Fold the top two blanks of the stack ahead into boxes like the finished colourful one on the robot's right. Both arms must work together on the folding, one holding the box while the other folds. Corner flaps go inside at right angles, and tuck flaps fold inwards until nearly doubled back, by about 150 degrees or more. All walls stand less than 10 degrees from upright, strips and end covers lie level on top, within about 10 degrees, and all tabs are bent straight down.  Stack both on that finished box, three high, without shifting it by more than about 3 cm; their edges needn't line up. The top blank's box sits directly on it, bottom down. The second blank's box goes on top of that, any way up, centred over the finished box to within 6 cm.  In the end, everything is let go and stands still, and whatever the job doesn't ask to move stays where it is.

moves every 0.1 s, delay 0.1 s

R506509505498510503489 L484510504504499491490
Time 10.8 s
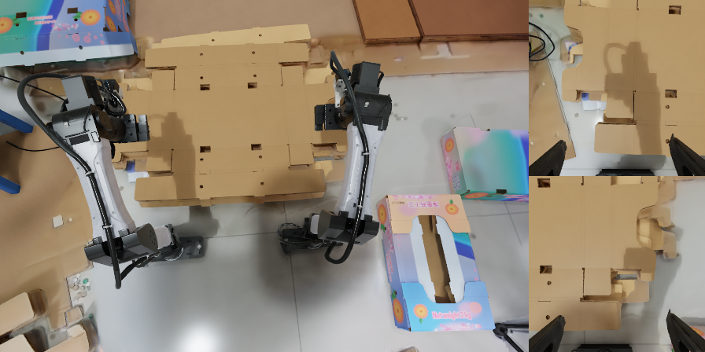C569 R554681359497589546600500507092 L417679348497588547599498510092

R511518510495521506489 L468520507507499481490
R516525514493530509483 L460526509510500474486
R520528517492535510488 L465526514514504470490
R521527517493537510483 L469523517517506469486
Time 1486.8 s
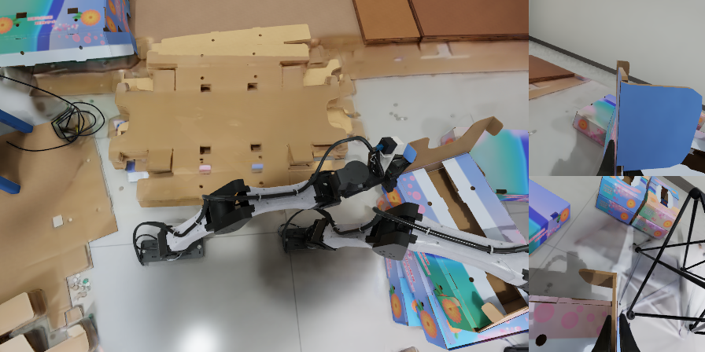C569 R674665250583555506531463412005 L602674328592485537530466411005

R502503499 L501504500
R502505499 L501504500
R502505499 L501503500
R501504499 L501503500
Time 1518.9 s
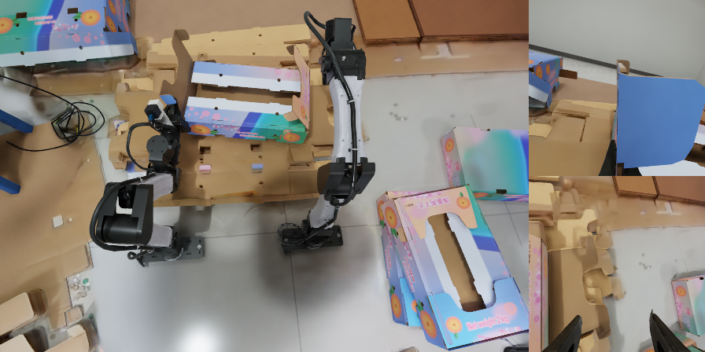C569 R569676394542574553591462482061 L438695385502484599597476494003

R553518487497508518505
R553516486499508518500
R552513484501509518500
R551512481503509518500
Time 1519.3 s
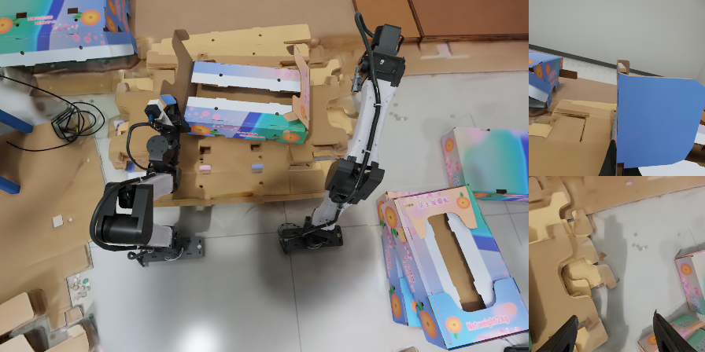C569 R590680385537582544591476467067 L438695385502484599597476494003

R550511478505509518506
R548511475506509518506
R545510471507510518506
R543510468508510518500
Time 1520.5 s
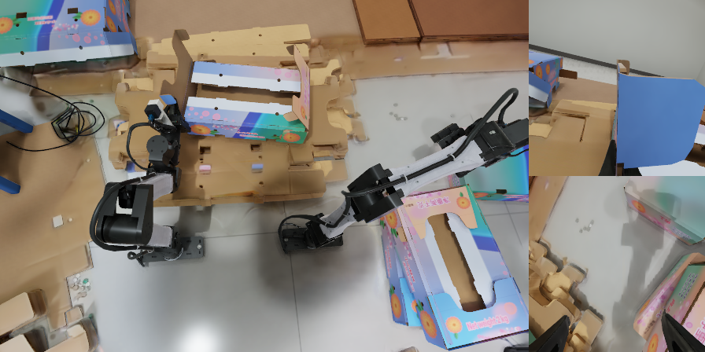C569 R634687337523585548555529422083 L438695385502484599597476494003

R509500447522515511506
R506496446524516508506
R501494446525516506506
R498493446526517505500
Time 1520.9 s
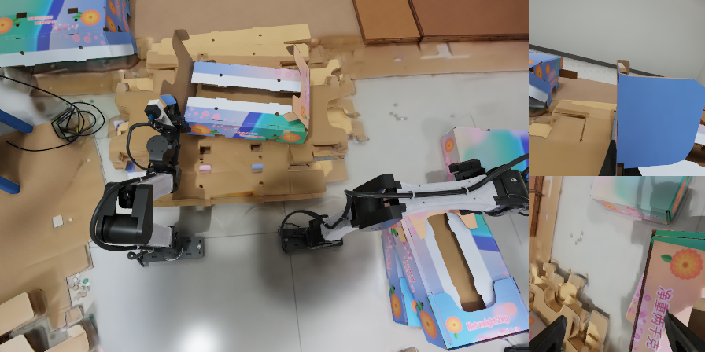C569 R638690315525579557529549418089 L438695385502484599597476494003

R497509466520507509500
R499526484515497512500
R505535501509489512500
R511541505505488512500
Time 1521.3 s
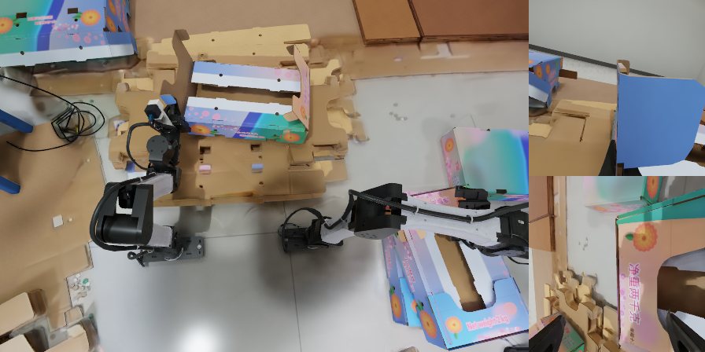C569 R636694302521573565511564424091 L438695385502484599597476494003

R511524504503491505500
R510508503502494499500
R509499502503496496500
R509499501503497497500
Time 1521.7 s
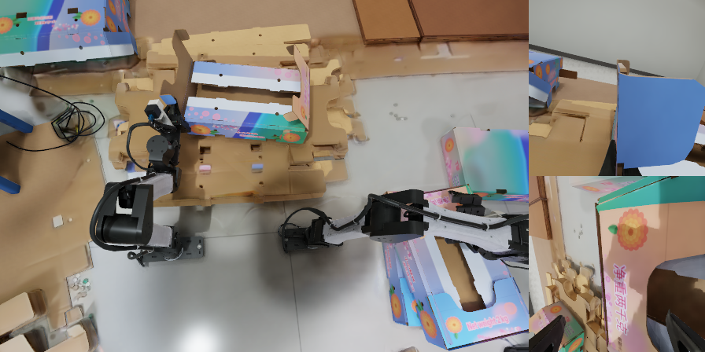C569 R637702303510573567510566426091 L438695385502484599597476494003

R508500501503498498500
R509500501503498498500
R507501502503499499500
R505501502503499499500
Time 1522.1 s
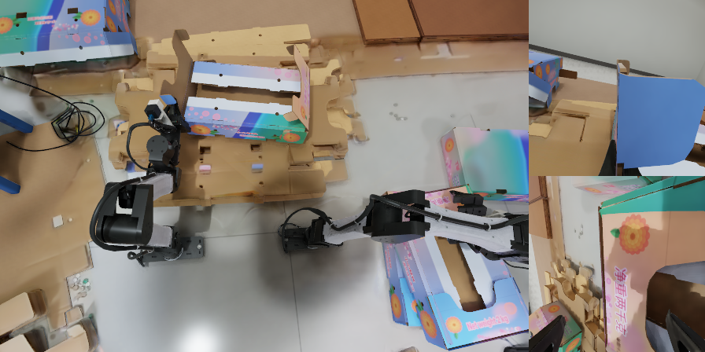C569 R638702303510573568513567426091 L438695385502484599597476494003

R502499501
R502499501
hold
hold
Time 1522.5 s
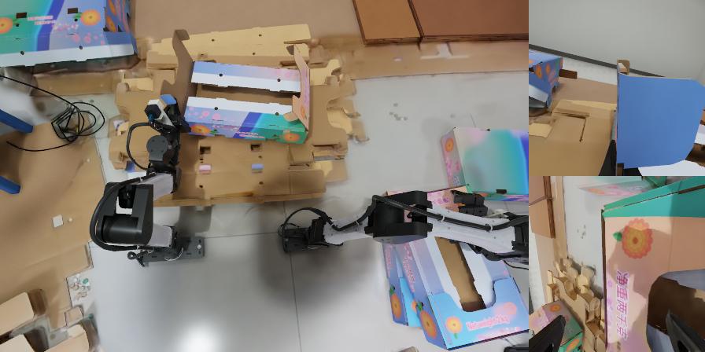C569 R638702303510571569514568428091 L438695385502484599597476494003

hold
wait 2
R500505505
R500509510
R498514515
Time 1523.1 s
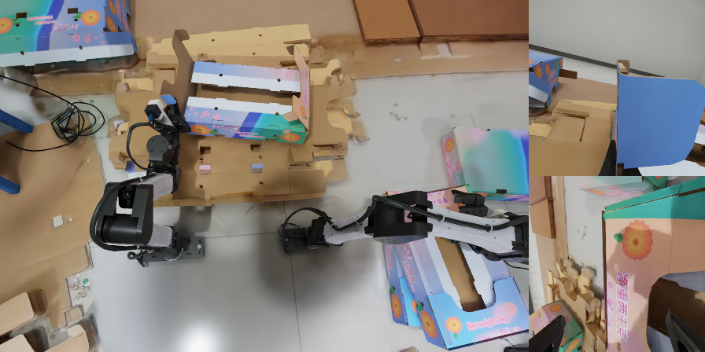C569 R639702304511571569515568428091 L438695385502484599597476494003

R495516519
R494513519500500503500
R493509519499499504500
R493508518499499504500
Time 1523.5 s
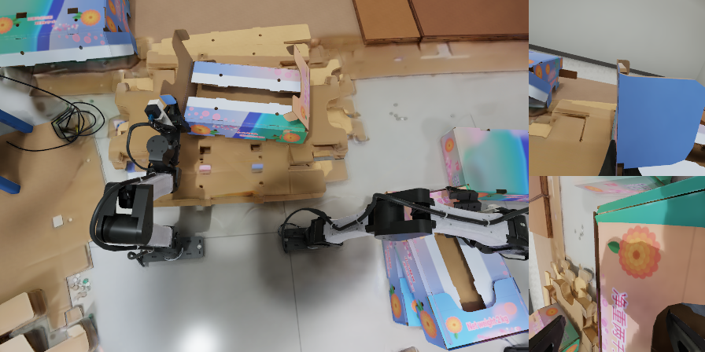C569 R640708309508571570514568429091 L438695385502484599597476494003

R494511517499499504500
R494506512499500503500
R494498508499502501500
R495492506
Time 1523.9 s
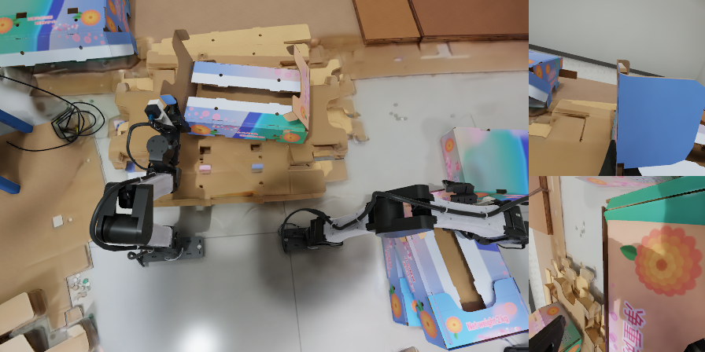C569 R640710314505571570515569429091 L438695385502484599597476494003

R494488506499503499500
R494485506499503497500
R494482505498503496500
R493482505498503496500
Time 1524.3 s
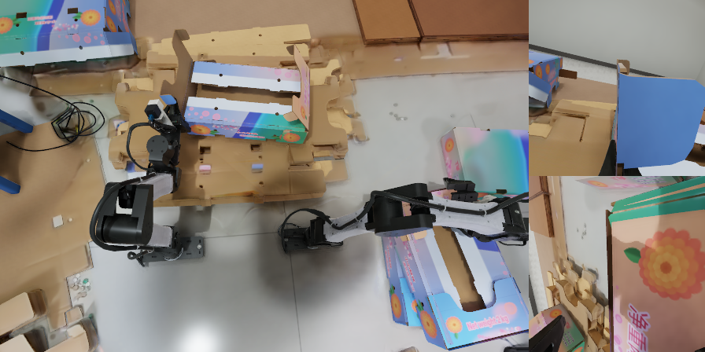C569 R640709315507571570513569429091 L438695385502484599597476494003

R494484505498503496500
R494485506497503496500
R493486507497503497500
R492486507497502497500
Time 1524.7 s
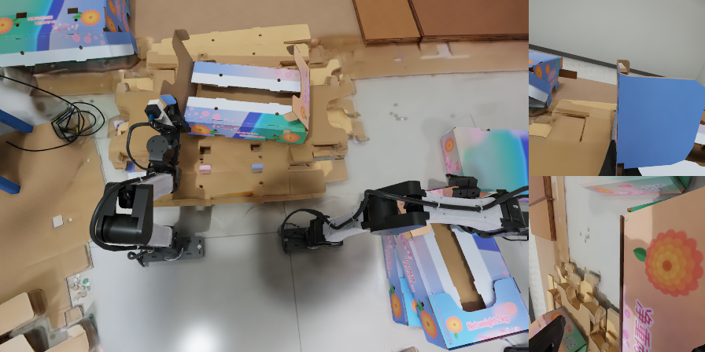C569 R640705317510572569514568428091 L438695385502484599597476494003

R492487507497502498500
R493488508495502497500
R493489510493502497500
R493488510491502496500
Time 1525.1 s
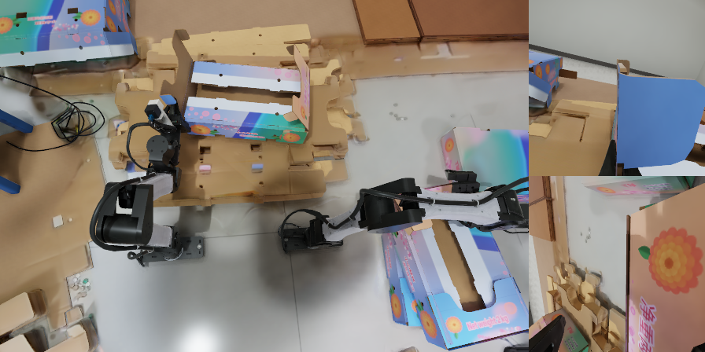C569 R639703320511573567513566426091 L438695385502484599597476494003

R494488509491502496500
R496488508489503495500
R497488508487503494500
R497488508486503493500
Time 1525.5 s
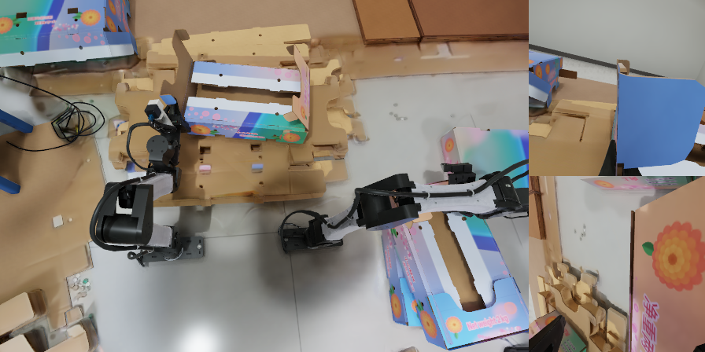C569 R637703324510579561514560421091 L438695385502484599597476494003

R498488507485503493500
R499487496489503493500
R500486487493504494500
R498480480496503495500
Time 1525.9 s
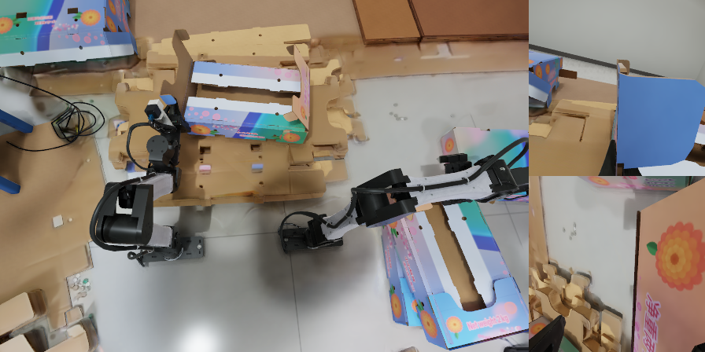C569 R637703327512585552517550415091 L438695385502484599597476494003

R495473478497503495500
R496469477497502494500
R496469478498501494500
R496469479498500494500
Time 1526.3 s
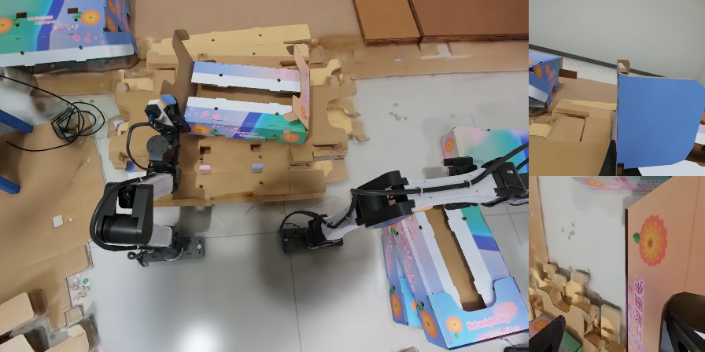C569 R635697322513585550514549414091 L438695385502484599597476494003

R496472479498500495500
R498481486498499496500
R500492492499499497500
R500500496
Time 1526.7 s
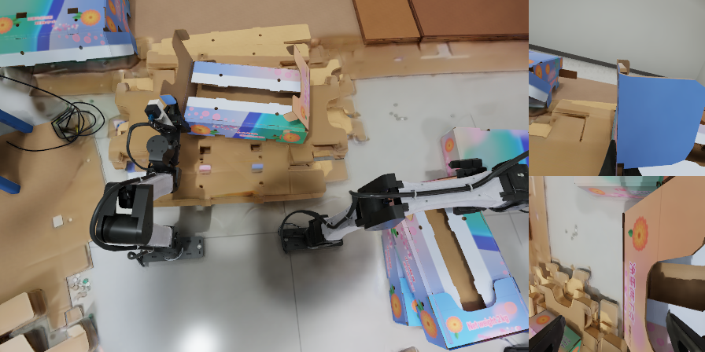C569 R634688317516585550516548413091 L438695385502484599597476494003

R500502497
R500502497
R500502497
R500502497
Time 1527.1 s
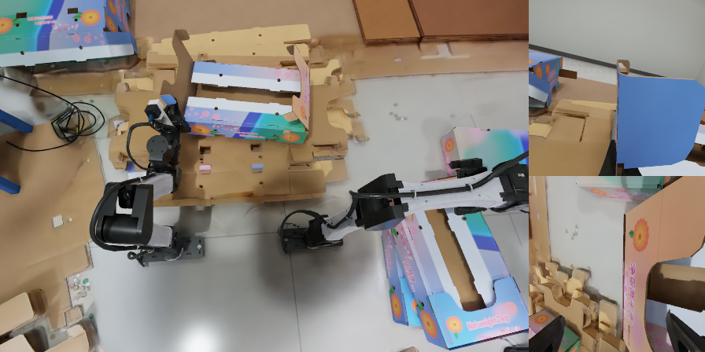C569 R634688316517585550517547414091 L438695385502484599597476494003

R500502498
R499502499
R499502499
R499502499
R499502499
R499502499
R499502499
hold
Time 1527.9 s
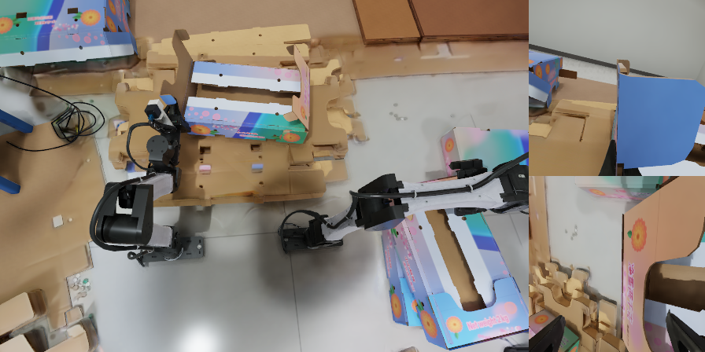C569 R634688316516585550517547414091 L438695385502484599597476494003

hold
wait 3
R500490496502502496493
R500481493505503493493
R497465488511507489478
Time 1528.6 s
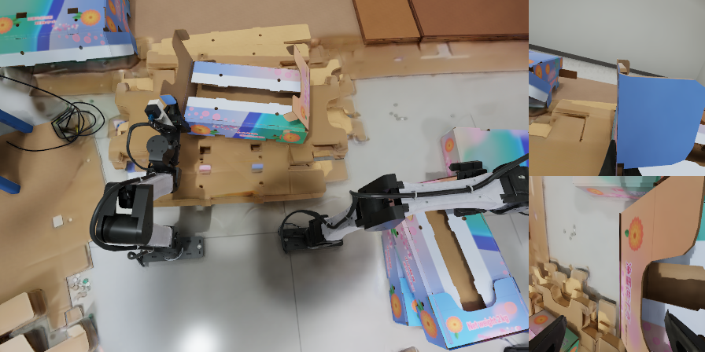C569 R635689315517585549515547413087 L438695385502484599597476494003

R493449486516510484481
R505458487520513480475
R519476490523514479484
R524506493524513485480
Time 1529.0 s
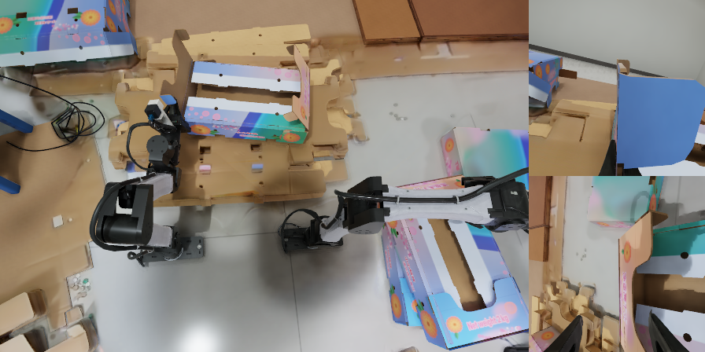C569 R638679307541573555516554417055 L438695385502484599597476494003

R523527494525512491487
R511529499522509496489
R501522502519507499495
R500507510513503500500
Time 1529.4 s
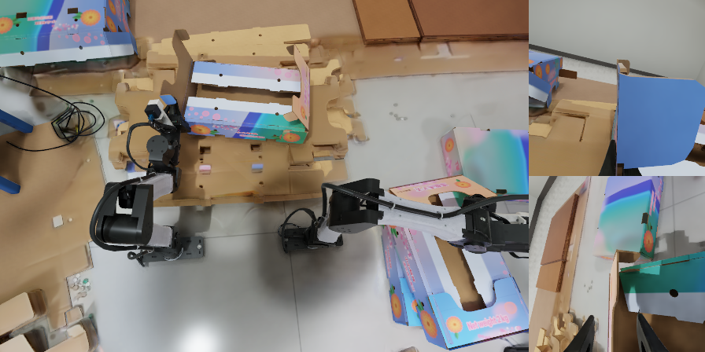C569 R648690302558554561513567427035 L438695385502484599597476494003

R503499515508501500500
R507496519505500499500
R509500521504499500500
R510505520503500501500
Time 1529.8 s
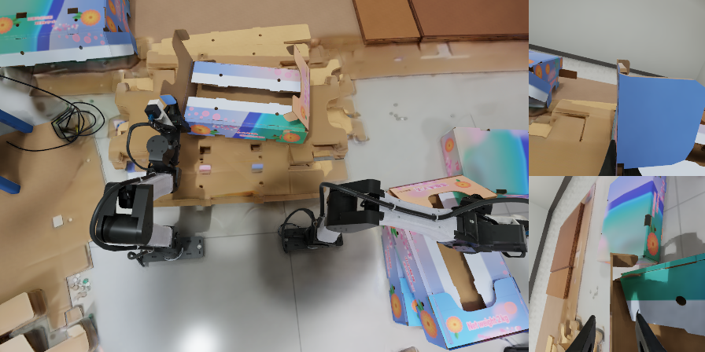C569 R650693305561549563513572432034 L438695385502484599597476494003

R513510518
R514514518502501503500
R514514517501501503500
R510509512
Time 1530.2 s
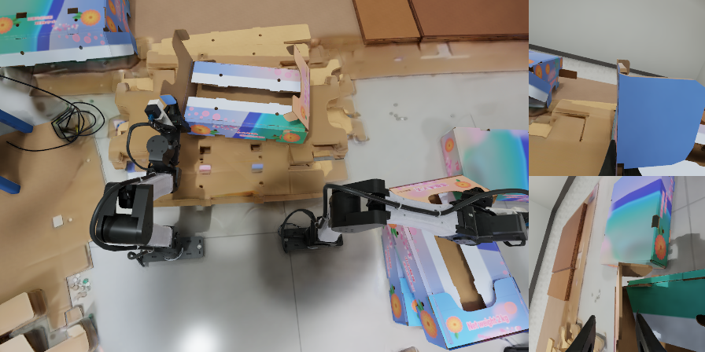C569 R654695310561548564514573433034 L438695385502484599597476494003

R505505507
R503502505
R502501505
R502500505
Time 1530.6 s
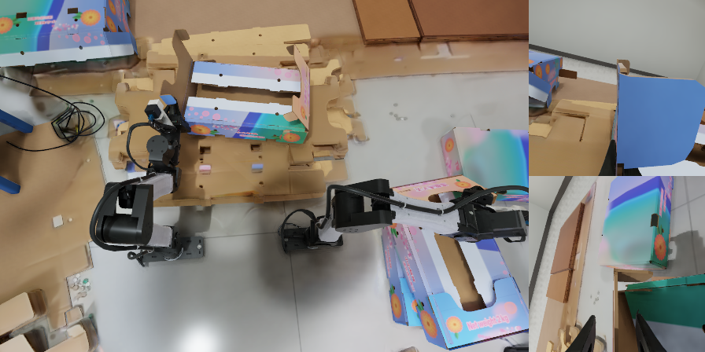C569 R656697311561549563512573432034 L438695385502484599597476494003

R502500505
R502500504
R501500503
hold
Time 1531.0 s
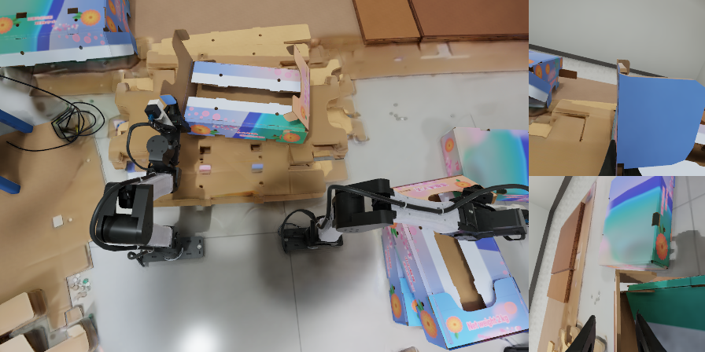C569 R656697312560549563512573433034 L438695385502484599597476494003

hold
hold
hold
R500499500500500500484
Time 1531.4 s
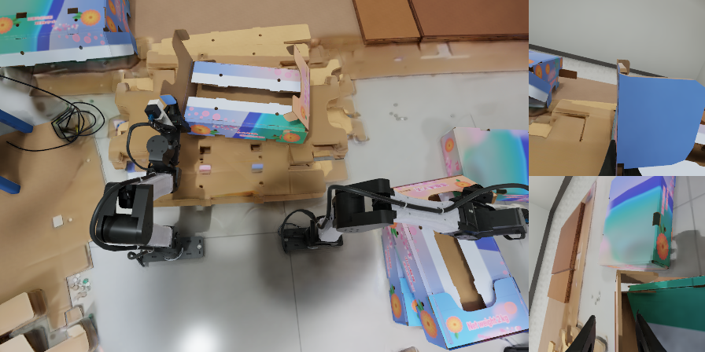C569 R656697313560549563511573433034 L438695385502484599597476494003

R500499500499500500484
R500499500499500500487
R500498500499500500494
hold
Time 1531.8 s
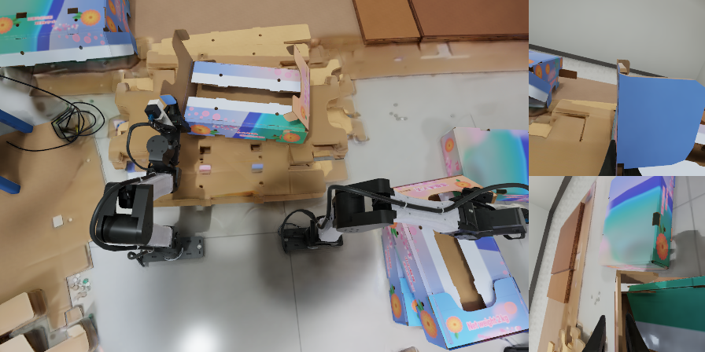C569 R656697313560549563511573433015 L438695385502484599597476494003

R500498499
R500497500
R501497500
R501496500
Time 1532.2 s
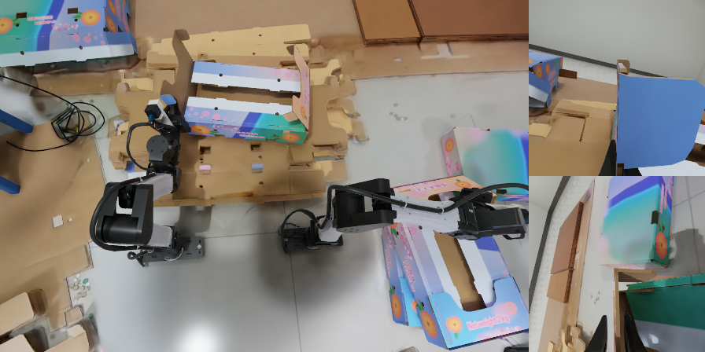C569 R656698313560550563510573432013 L438695385502484599597476494003

R501496500
R501497500
hold
hold
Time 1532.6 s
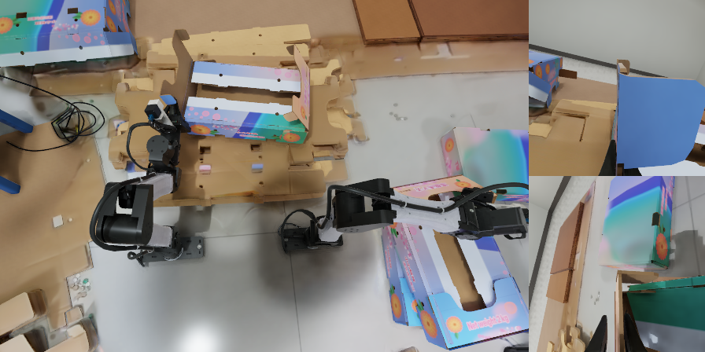C569 R656697313560549563511573432013 L438695385502484599597476494003

R500500500500500499494
R500500500500500500494
hold
hold
hold
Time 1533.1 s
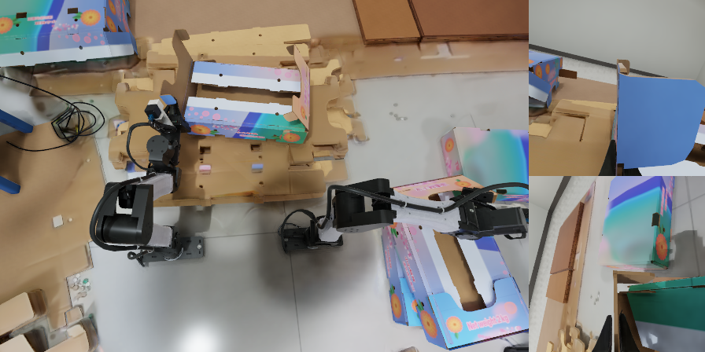C569 R656697313560549563511572432005 L438695385502484599597476494003

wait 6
R500500500501500500495
R500500500501500500495
hold
hold
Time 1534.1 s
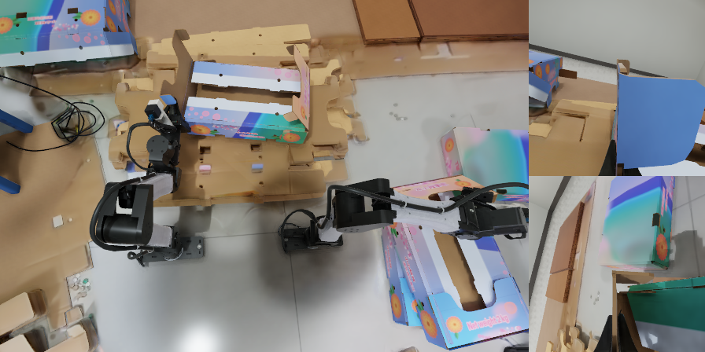C569 R656697313560549563512572432003 L438695385502484599597476494003

hold
R499499502498500500498
R499497504494500499498
R499496506491500498498
R498494506489500498498
R497493508485501497498
R497491510481501496498
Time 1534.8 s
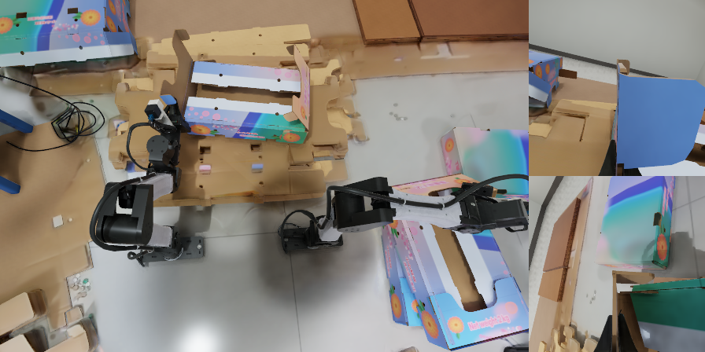C569 R656696316560553560513567427003 L438695385502484599597476494003

R497491510479502494498
R497490509478503493498
R497489508477503493498
R498488507476503493498
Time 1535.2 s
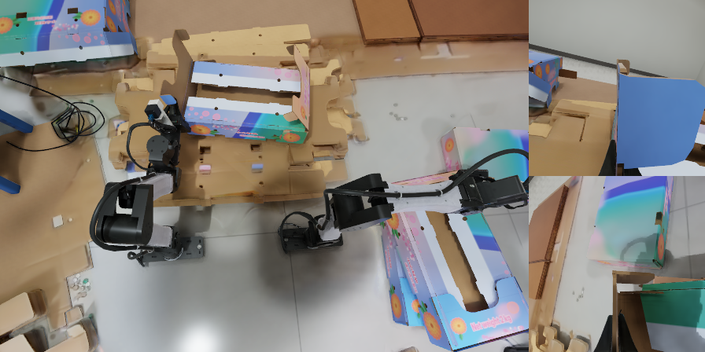C569 R655695322560562551516553416003 L438695385502484599597476494003

R498489506475503492498
R499491506476504493498
R499493507476504493498
R500494508477504493498
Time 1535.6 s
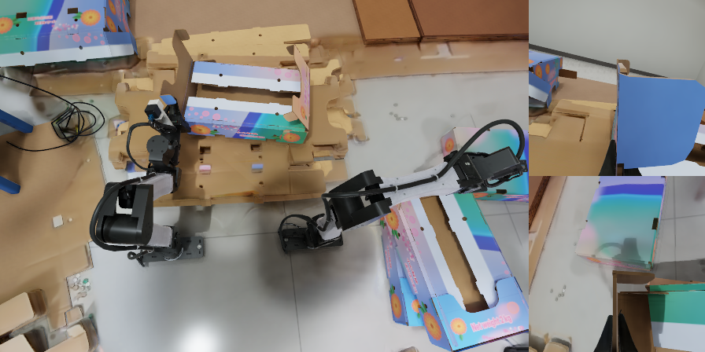C569 R653693328563568536520531407003 L438695385502484599597476494003

R500499508477504494498
R501501509476504495498
R501502509476504495498
R501501509477504494498
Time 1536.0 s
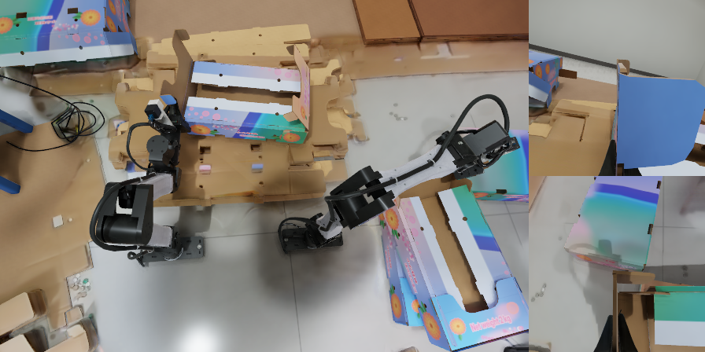C569 R651693335567571521521508403003 L438695385502484599597476494003

R500501509477504494498
R500501509476504494498
R500502509476504494498
R500503508477504494498
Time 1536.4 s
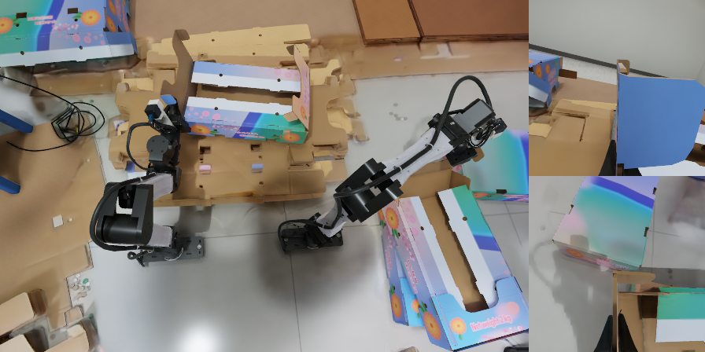C569 R650695341570571505522486403003 L438695385502484599597476494003

R500504508477504493498
R501504508477504493498
R500505508476504494498
R500506507476504494498
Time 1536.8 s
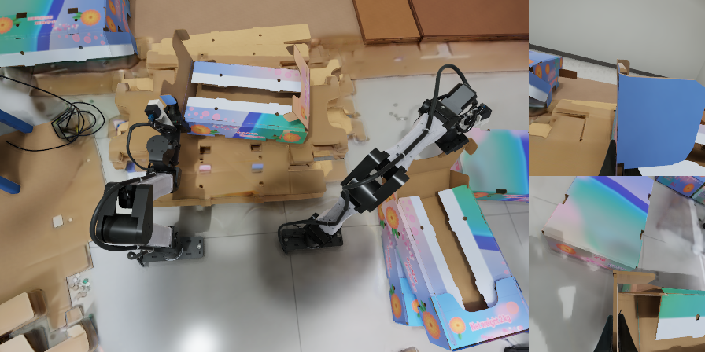C569 R649698347573568490520465409003 L438695385502484599597476494003

R501502501482503494498
R502499495488503495498
R503495491493503497514
R503495490494503497505
